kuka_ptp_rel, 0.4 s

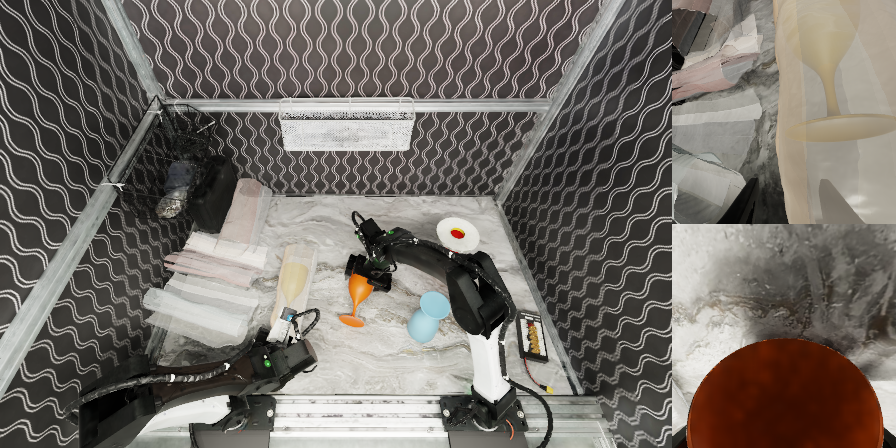R joints 35 121 90 -48 -13 51, 343 -21 46, 3 30 -95, -26 -92 -30, 95. L joints -63 60 15 -30 -53 -34, 188 235 57, 78 23 -59, -11 -86 -49, 42. Camera -120 56 908, 63 0 -78, 0 -100 0

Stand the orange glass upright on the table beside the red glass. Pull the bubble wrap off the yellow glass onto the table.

R: PTP_REL {A1 -0.04, A2 0.08, A3 -0.02, A4 0.04, A5 -0.31, A6 -0.09}
R: GRIP(53.6)
L: PTP_REL {A1 0.06, A2 0.00, A3 0.00, A4 0.31, A5 -0.74, A6 -0.23}
L: GRIP(0.0)
